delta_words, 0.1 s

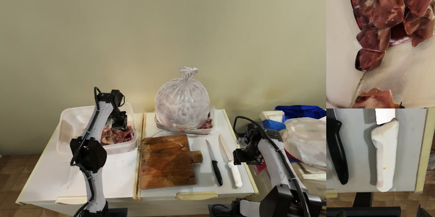R 364 734 299, 1 100 1, 100 -1 1, 64. L -242 702 498, 13 99 5, -4 -5 100, 32. Camera 886, -2 74 68, 100 3 0

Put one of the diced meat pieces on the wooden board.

R right 0 tipaway 0 open 1 L right 17 up 22 near 25 tipaway 2 cw 3 close 32
